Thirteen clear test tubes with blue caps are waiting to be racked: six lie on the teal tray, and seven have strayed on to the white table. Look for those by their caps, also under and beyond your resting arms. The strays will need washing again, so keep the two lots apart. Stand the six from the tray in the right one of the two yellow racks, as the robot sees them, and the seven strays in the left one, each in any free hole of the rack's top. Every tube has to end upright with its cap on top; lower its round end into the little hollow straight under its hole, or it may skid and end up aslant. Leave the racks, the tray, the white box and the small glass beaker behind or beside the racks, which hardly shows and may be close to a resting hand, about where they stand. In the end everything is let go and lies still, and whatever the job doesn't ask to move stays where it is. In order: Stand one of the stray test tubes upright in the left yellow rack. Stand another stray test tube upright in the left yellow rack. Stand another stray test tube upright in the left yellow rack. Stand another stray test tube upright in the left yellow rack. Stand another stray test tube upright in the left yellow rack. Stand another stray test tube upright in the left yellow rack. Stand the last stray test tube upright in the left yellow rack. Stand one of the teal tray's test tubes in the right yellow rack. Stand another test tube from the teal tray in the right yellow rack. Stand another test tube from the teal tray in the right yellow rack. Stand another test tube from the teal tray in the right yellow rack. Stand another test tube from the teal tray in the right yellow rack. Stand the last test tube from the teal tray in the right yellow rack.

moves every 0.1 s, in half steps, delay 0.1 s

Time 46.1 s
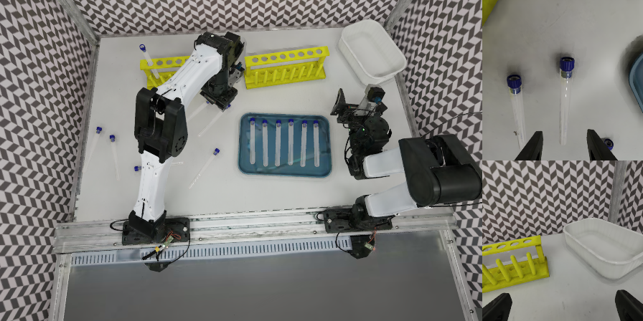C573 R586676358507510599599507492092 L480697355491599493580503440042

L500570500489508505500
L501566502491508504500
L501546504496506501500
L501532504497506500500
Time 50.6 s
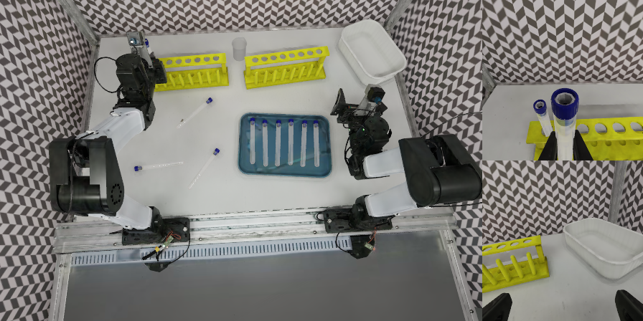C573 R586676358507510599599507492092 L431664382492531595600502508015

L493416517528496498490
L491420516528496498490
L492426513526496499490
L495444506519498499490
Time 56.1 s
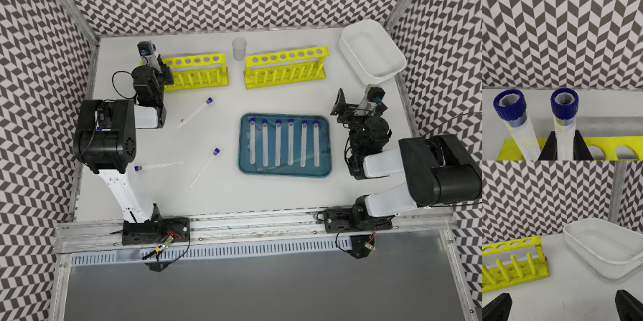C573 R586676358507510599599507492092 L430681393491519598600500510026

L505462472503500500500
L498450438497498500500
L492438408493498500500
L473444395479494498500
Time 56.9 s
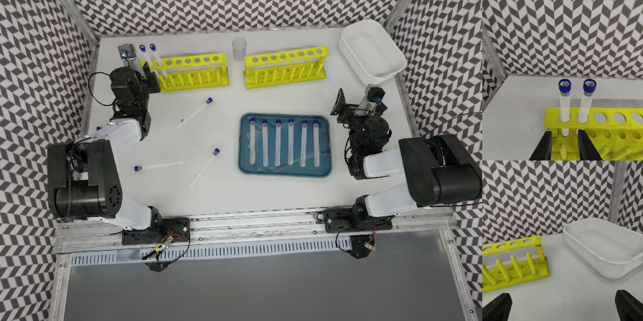C573 R586676358507510599599507492092 L421671373485538591599500516026

L443568384412494489500
L441564370408494487500
L441562356405494486500
L439564343400494482500
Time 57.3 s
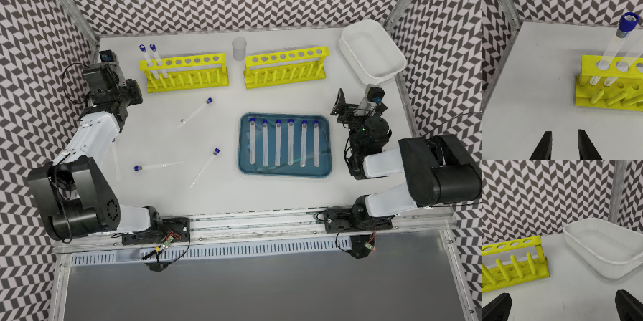C573 R586676358507510599599507492092 L408678359483572567597502522026

L436566335396492480500
L444570339396494477500
L455566341400494475500
L472556359416498478500
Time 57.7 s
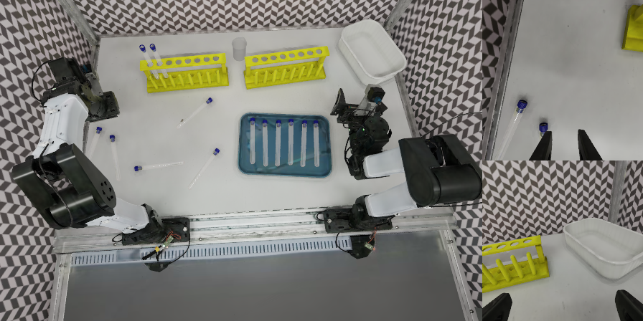C573 R586676358507510599599507492092 L395686340488595528596503529026

L479544376429498482500
L493538403446502486500
L498534428461502490500
L504518451477504494500
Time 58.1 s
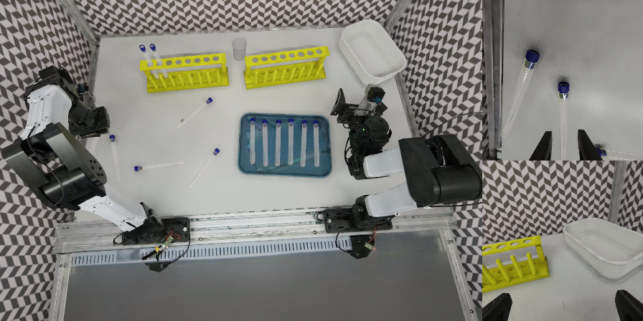C573 R586676358507510599599507492092 L392693327497600500595503530026

L506506467486504498500
L506502474490502500500
L506502477490502500500
L504502475490502500500
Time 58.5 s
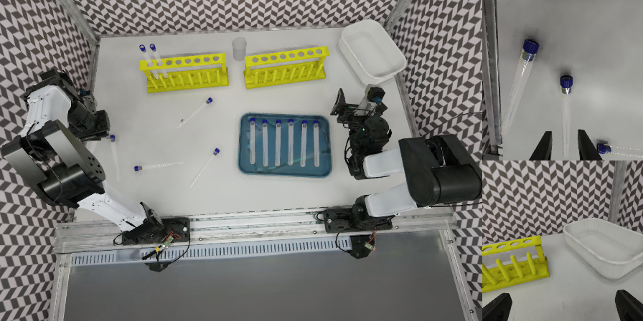C573 R586676358507510599599507492092 L391694326497600499596503529026

L506502477490502500500
L505502479492502499500
L505502482494500499500
L504502488
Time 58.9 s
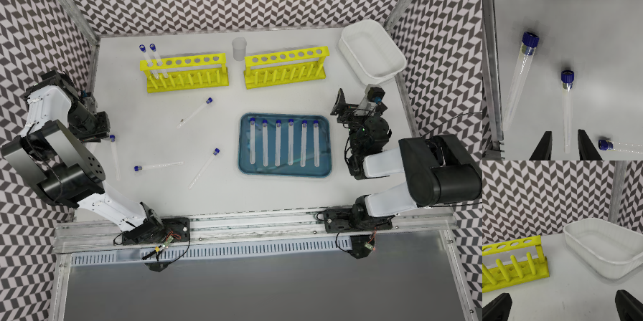C573 R586676358507510599599507492092 L392694324497600495596504528026

L503500493
L500496500
L500494503
L500494503
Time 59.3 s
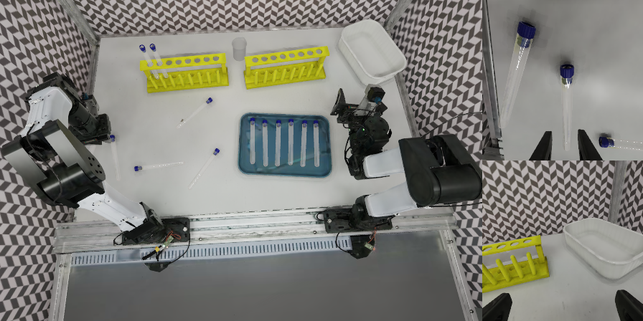C573 R586676358507510599599507492092 L392695323498600494596504528026

L500494503
L500494503
L500496503
L500496503
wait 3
L501510502496500498517
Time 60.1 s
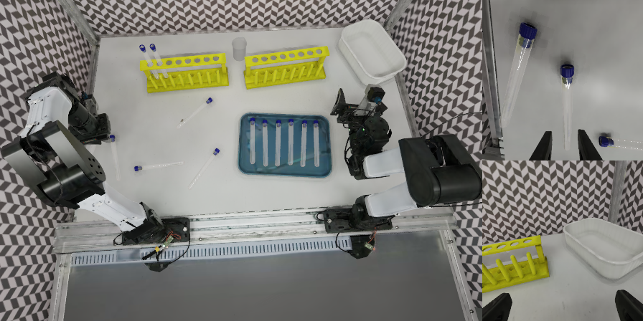C573 R586676358507510599599507492092 L392694323497600494596504528026

L501520502495500496517
L504544499488500494509
L507568500482500488500
L507584500481500487500
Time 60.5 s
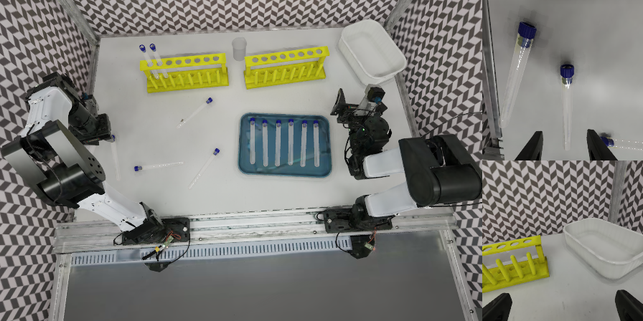C573 R586676358507510599599507492092 L392697322499600491596503528042

L506584501482498488500
L503564505490500492500
L502550506492500496500
L503536505495500496500
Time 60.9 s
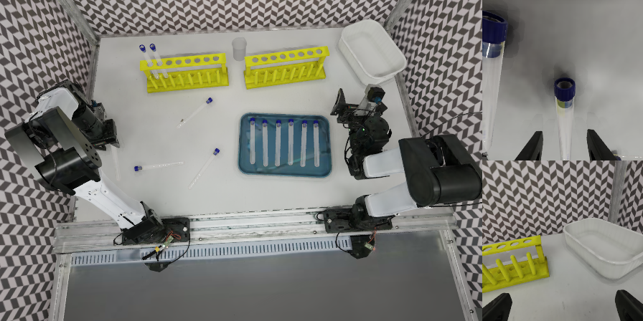C573 R586676358507510599599507492092 L392706322503599484596501528042

L504528502495498496500
L504522502495498496500
L506520501495498496500
L506520501495500496500
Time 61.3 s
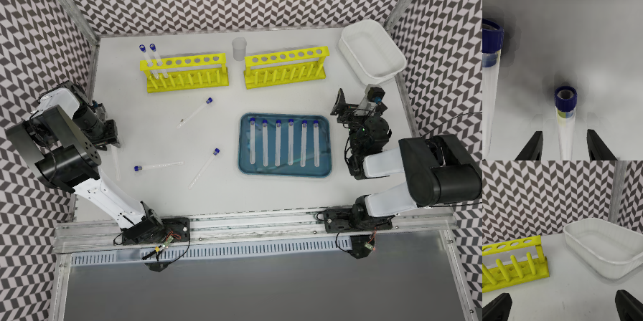C573 R586676358507510599599507492092 L392707322503599484596501528042

L506520501
L503516500
L501508502
L501502504
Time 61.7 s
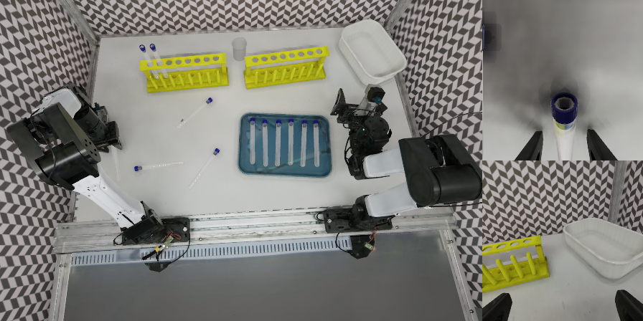C573 R586676358507510599599507492092 L393710322505598482596501528042

L501500504
L499500506
L499500506
hold
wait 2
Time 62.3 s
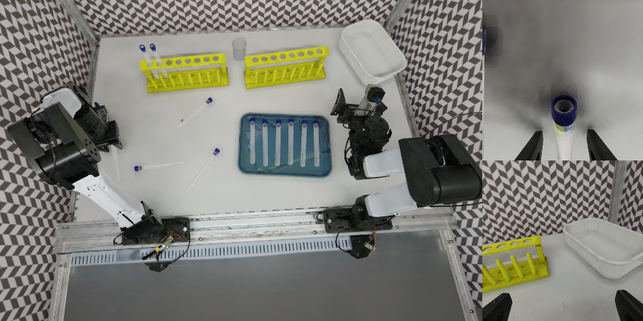C573 R586676358507510599599507492092 L393710322505598482596501528042

hold
L500500500500500500460
L500500500500500500460
L499500498500500500480
L498500497498500501486
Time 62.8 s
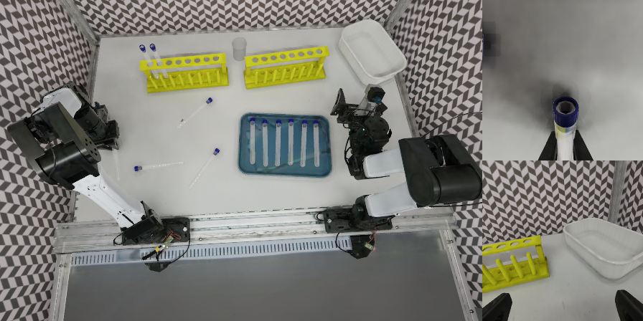C573 R586676358507510599599507492092 L393710323505598482596500528015

L498482501501500502486
L498462504504500502486
L504428517513500505490
L516396526523502508490
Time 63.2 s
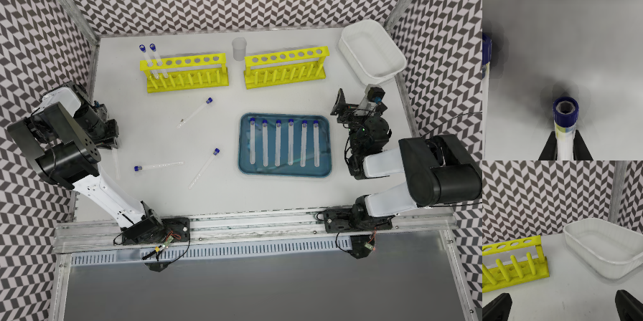C573 R586676358507510599599507492092 L392708324504599484596500528015

L532370563548506516490
L544358598571510521490
L565356628592510523490
L579362640605510521490
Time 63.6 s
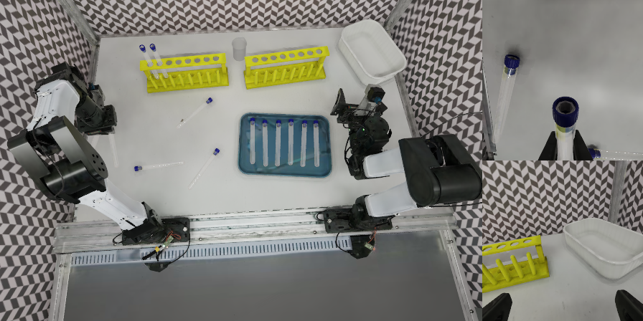C573 R586676358507510599599507492092 L398689336493599512597504523015

L588366639610510518490
L588360643616508516490
L587356644620506514490
L587348642620504511490
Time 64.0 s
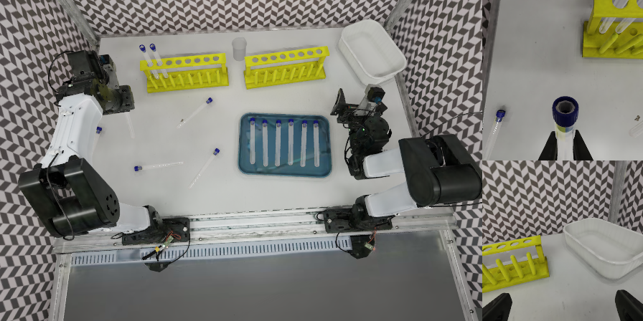C573 R586676358507510599599507492092 L415674354489581557599502515015

L581350629616502509490
L574348616615500507490
L562358598605498507490
L552368585595498507490
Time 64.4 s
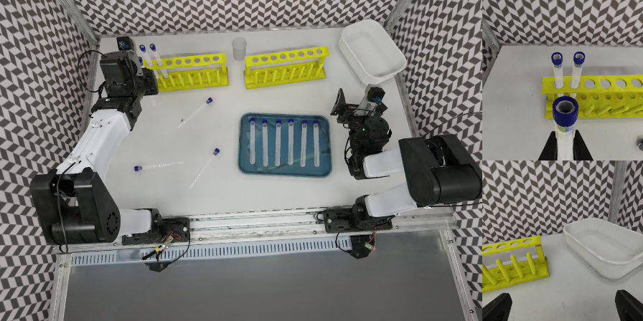C573 R586676358507510599599507492092 L431663370492549587600500510015

L538390578576496503490
L525414570558496503490
L511442554538494502490
L504456544526496502490
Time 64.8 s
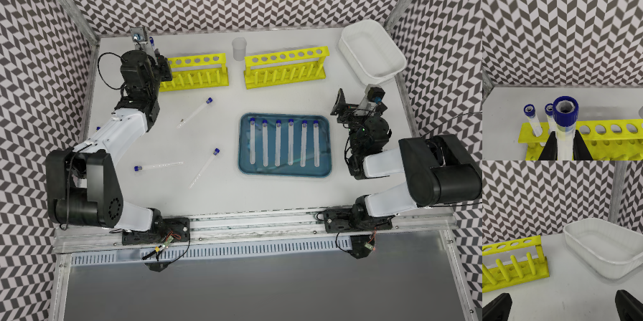C573 R586676358507510599599507492092 L438659381492529595600500509015

L500450527521496502490
L497448517521496502490
L496446508521498502490
L497448507520498501490
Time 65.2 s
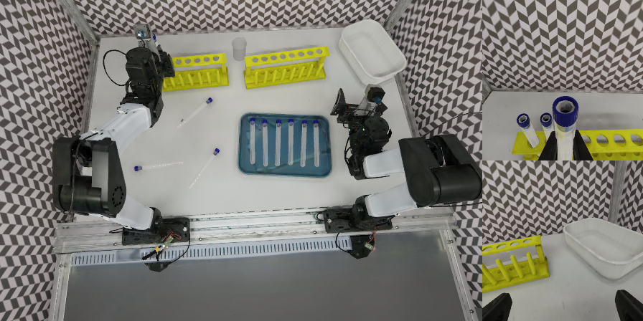C573 R586676358507510599599507492092 L438659384490527596600500510015

L497452507518498502490
L499454506518498502490
L498458504516498501490
L500464503513500501490
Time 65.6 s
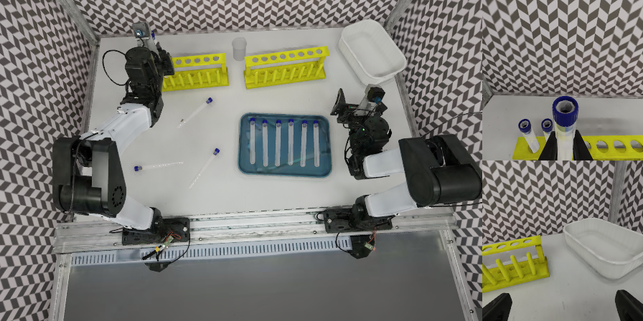C573 R586676358507510599599507492092 L437656385490523597599500511015

L498474501508500501490
L500482500
L499488498
L499492498
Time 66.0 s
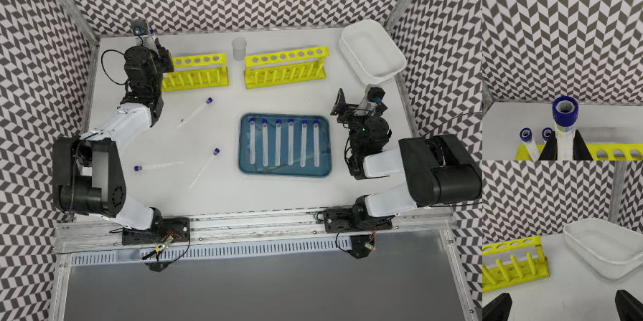C573 R586676358507510599599507492092 L437654385490520598599500511015

L500494497
L500494497
L500496497
hold
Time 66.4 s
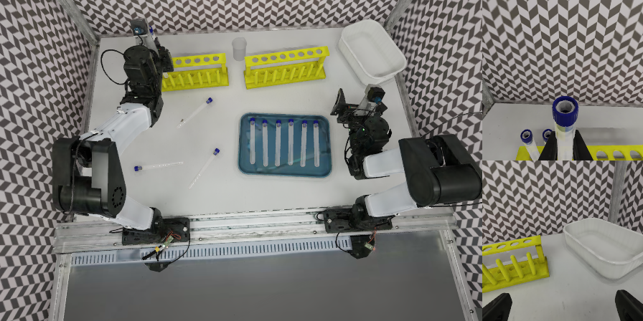C573 R586676358507510599599507492092 L437653385490519598599500511015

hold
L500504500
L500504500
L500504500
L500504500
L500504500
L500504500
hold
